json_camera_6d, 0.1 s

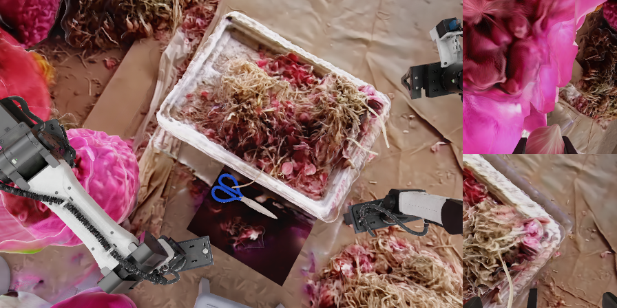R 436 -174 808, -10 -23 97, 98 -19 5, 94. L -375 -20 784, -26 -11 96, -29 -94 -18, 26. Camera 1391, 1 -23 -97
{"right": {"position": [0.436, -0.174, 0.808], "rotation": [-0.171, -0.954, -0.248, 0.981, -0.189, 0.051], "gripper": 0.094}, "left": {"position": [-0.375, -0.020, 0.784], "rotation": [-0.923, 0.324, -0.209, -0.289, -0.940, -0.181], "gripper": 0.026}}

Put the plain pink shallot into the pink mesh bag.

{"right": {"position": [0.436, -0.174, 0.808], "rotation": [-0.171, -0.954, -0.248, 0.981, -0.189, 0.051], "gripper": 0.094}, "left": {"position": [-0.437, 0.020, 0.760], "rotation": [-0.874, 0.367, -0.320, -0.322, -0.928, -0.186], "gripper": 0.022}}
